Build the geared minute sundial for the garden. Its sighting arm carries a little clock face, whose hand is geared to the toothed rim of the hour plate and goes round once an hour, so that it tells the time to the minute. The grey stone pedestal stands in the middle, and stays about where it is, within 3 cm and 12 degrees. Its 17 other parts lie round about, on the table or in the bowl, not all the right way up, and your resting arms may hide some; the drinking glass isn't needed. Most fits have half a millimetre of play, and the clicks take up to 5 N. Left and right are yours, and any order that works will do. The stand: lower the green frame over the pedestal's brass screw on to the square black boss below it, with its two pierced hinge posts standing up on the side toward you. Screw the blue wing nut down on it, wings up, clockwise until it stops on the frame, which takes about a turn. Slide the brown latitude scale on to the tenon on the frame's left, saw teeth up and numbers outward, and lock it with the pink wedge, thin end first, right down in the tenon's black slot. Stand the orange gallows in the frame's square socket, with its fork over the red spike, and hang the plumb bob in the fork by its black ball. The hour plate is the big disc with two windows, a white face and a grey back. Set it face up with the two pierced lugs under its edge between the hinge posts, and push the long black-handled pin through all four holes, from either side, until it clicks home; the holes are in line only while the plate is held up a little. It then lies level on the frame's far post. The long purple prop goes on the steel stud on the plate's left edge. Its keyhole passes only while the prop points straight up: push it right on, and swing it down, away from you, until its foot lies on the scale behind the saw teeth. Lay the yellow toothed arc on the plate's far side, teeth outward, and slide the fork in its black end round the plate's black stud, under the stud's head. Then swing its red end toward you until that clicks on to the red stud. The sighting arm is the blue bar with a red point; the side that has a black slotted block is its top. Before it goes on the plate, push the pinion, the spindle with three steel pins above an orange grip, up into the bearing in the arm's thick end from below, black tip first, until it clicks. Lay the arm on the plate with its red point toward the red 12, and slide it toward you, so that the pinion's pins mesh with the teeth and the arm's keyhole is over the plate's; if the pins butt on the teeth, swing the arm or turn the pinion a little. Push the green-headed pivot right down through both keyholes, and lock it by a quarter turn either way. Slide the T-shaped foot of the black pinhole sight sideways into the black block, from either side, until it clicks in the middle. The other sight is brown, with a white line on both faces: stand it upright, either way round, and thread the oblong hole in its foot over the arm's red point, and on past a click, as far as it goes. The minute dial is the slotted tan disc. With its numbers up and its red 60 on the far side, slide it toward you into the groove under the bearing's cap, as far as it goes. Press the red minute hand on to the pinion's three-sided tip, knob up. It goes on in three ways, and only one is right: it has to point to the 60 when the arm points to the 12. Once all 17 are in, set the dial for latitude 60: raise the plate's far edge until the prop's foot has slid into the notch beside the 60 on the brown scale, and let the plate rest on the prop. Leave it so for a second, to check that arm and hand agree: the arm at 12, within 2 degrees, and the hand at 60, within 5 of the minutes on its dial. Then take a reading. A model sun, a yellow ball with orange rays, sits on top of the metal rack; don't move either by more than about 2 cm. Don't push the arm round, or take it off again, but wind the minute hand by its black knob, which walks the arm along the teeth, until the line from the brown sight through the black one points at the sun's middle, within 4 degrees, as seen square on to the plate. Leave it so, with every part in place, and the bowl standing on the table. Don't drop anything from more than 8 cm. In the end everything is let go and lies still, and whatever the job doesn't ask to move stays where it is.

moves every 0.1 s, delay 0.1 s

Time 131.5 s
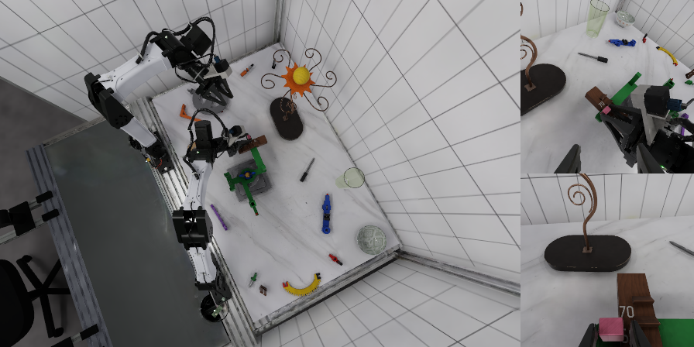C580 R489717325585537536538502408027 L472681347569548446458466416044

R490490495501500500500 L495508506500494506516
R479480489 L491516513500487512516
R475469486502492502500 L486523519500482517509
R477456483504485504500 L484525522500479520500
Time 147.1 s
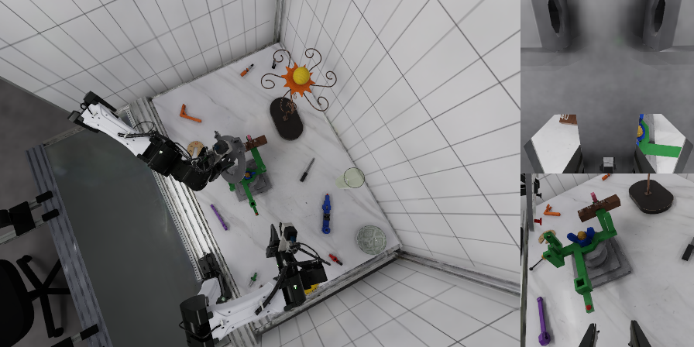C580 R516696240480551584596525508030 L475690295573561532548488413035

R474502505489501505500 L488480469489502472490
R479504504490501504500 L493476477490500476490
R480504505488502505500 L494477480487499476490
R477504506487502505500 L492481481486499476490
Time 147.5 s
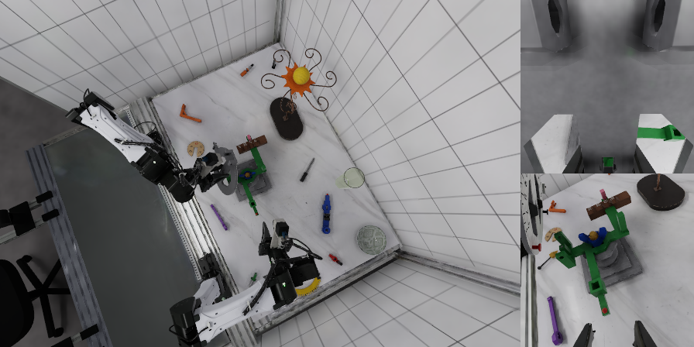C580 R508694242479555580596527507033 L471693285582552524540479411035

R470501509485501505500 L485489477485501476490
R476501506488502504500 L489485481486501479490
R478498506488503503500 L491487485485500481490
R477496509488503503500 L491490487485499482490
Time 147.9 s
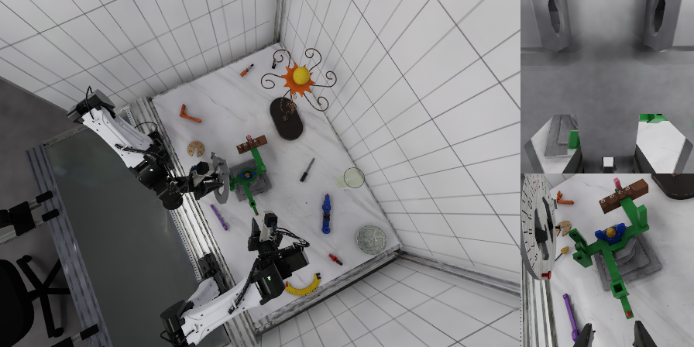C580 R499692245475562575595531506033 L465700278588546516531471409035

R472492513487502502500 L487500485486500483490
R479491510490502500500 L490496487487500485490
R481490510490503499500 L494499492489499487490
R479493511489504500500 L496504496492498490490
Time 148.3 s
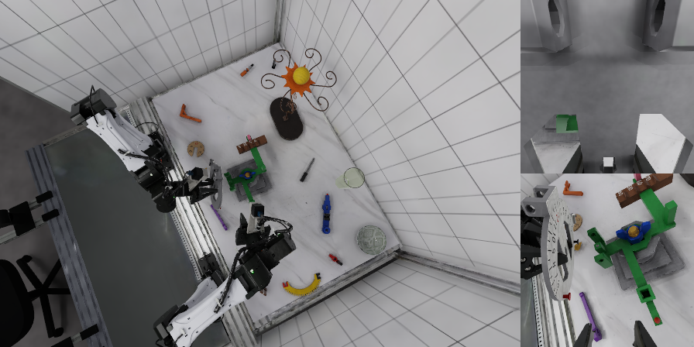C580 R489689249472567568594533506033 L460707273590542510525466409035

R473492515488502500500 L494516496495499493490
R480493512491503500500 L496511497496499494490
R482494513492504499500 L500497498494498492490
R483497515492503500500 L504482498491497491490
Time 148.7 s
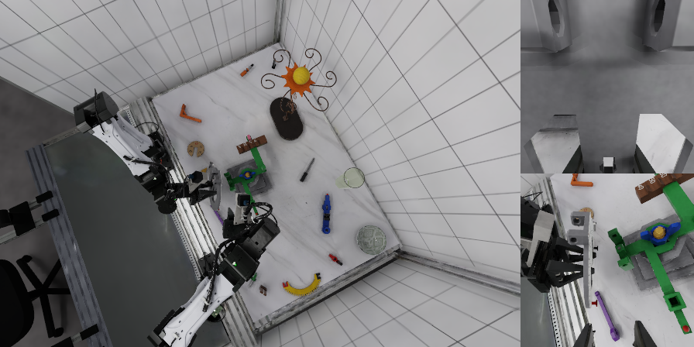C580 R479687254469572561593535506033 L457717273590543509524470408035

R481496518492502499500 L504478498491497490490
R485496518494502499500 L503480499492497491490
R494501515494504499500 L503480500493497492490
R498506513495503499500 L503482501494497492490
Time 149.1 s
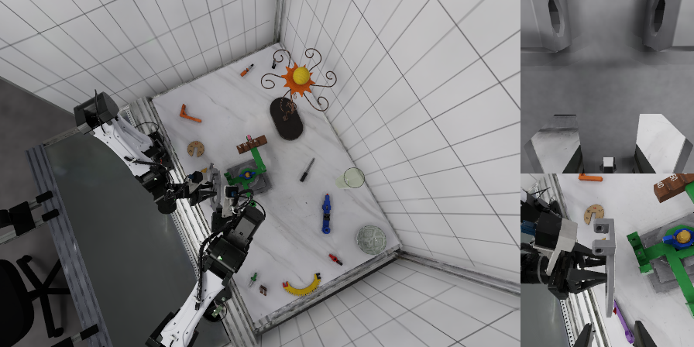C580 R470685258466575557593536507033 L458716272591542508523467408035

R500508513497502499500 L502482502494497493490
R500507514 L502482502494497493490
R500507514 L502482502494497493490
R501508514500501497500 L502482502494497493490
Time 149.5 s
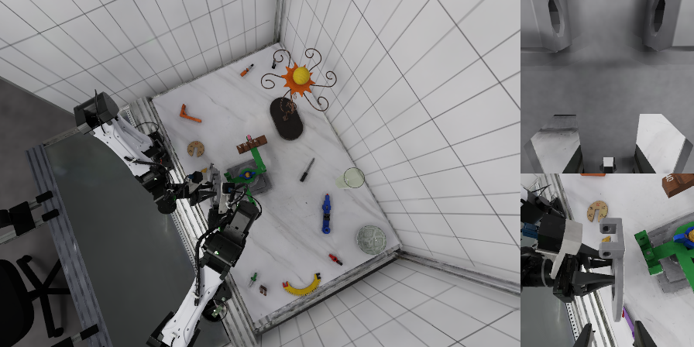C580 R468686259465576555592538507033 L458716272591542508523467409035

R501510514500500498500 L502482502494497493490
R501510514 L502482502494497493490
R501510514 L502482502494497493490
R502509512 L502482502494497493490
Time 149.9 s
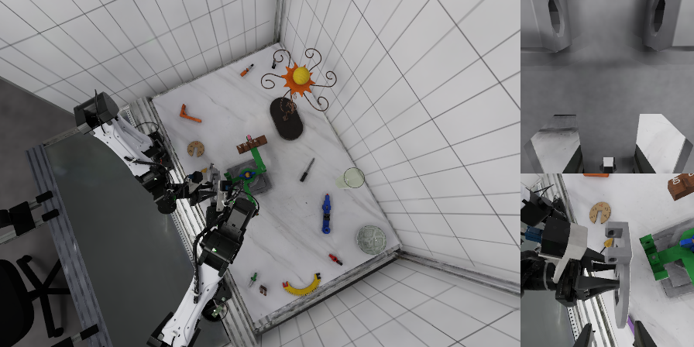C580 R466687261464575555592538509033 L458716272591541508524467409035

R505508510 L502483501495497493490
R507507509499501497500 L502487501496498494490
R507507509499501497500 L501493500498499497490
R506507509499501497500 L500497500
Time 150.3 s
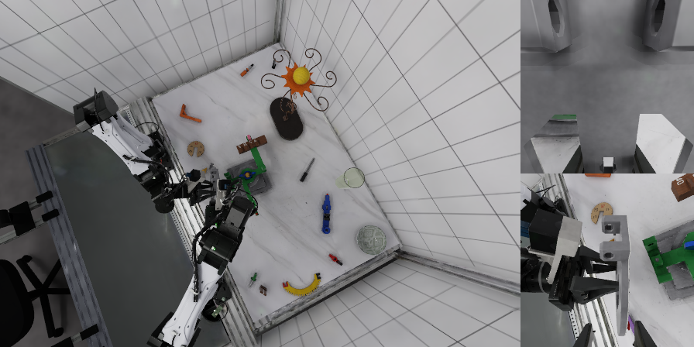C580 R465687261463575555592539509033 L458713272593537509524462411035

R506506508499501497500 L500497500
R506506508500501497500 L500497500
R506505508500501497500 L500497500
R506506508500501497500 L500497500
R506506508500501497500 L500497500
R506505508500501497500 L500498500
R506506508500501497500
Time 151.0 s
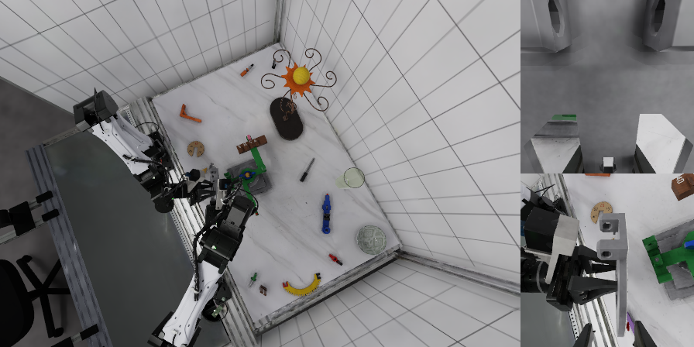C580 R465687261463575554592539509033 L458712272593537509524461411035

R506506508500501497500
R506505508500501497500
R506506508500501497500
R506506508500501497500
R506506508500501497500
R506505508500501497500
R506505508500501497500
R505505507
R505505506
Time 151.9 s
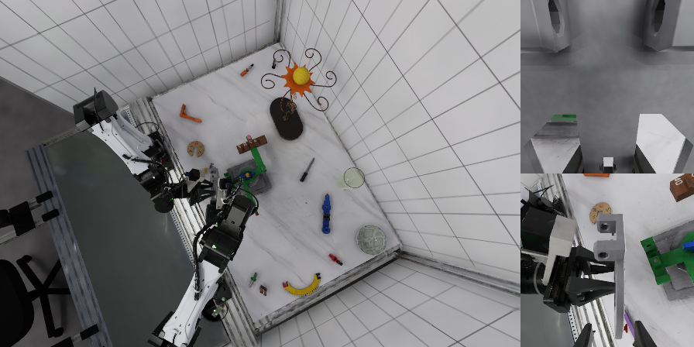C580 R466688262464575555592538508033 L458712272593536509524461411035

R504505506
R504504505
R503503504
R503503503
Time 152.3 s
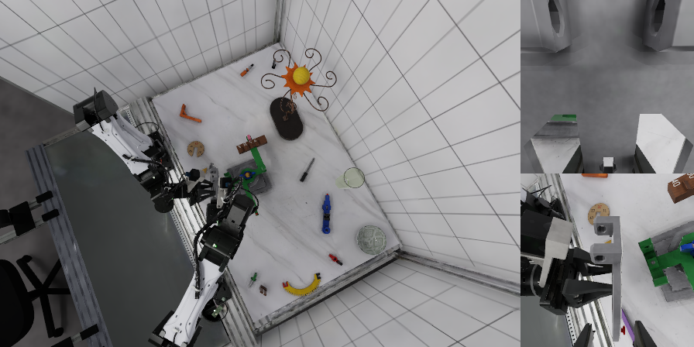C580 R466688263465576555593537508033 L458712272593536509523461411035

R503503503
R502503503
R502503503
R503503503
R502503503
R502503503
R502503503
R502503503
R502503503
R502503503
R502502502
R501502501
hold
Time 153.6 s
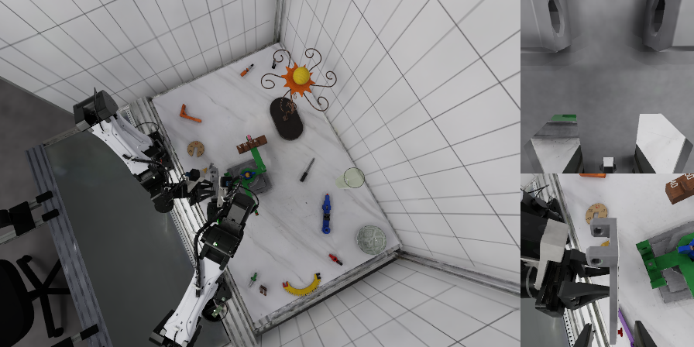C580 R467689263466576555593536508033 L458712272593536509523461411035

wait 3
R499503504501501500500
R499505509504501499500
R497509511503501499500
R498508511503501499500
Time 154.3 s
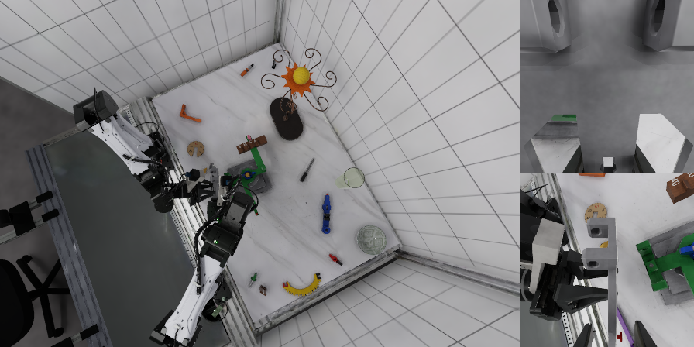C580 R466692265465576555593536508033 L458712272593536509523461411035

R498504510
R499503509
R499504507501501500500
R499504507
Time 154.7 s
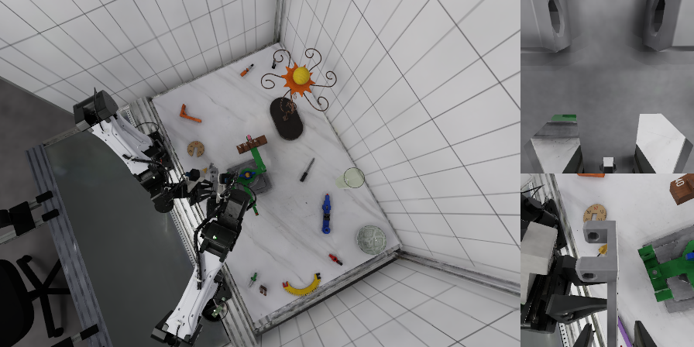C580 R465694267466576556593536508033 L458712272593536509523461411035

R499504505
R498505504
R498505502499500500500
R499503502
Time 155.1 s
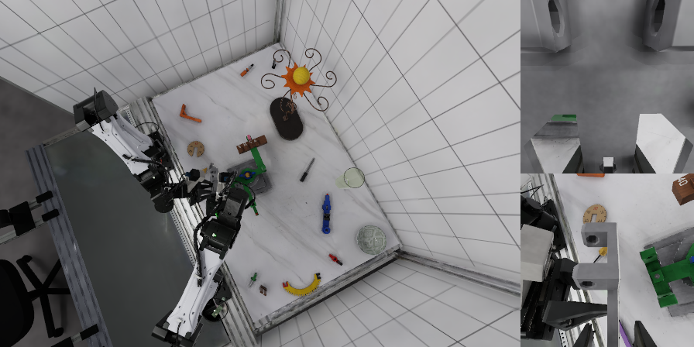C580 R464696268466576555593536508033 L458712272593536509523461411035

hold
hold
hold
R500499501501500500467
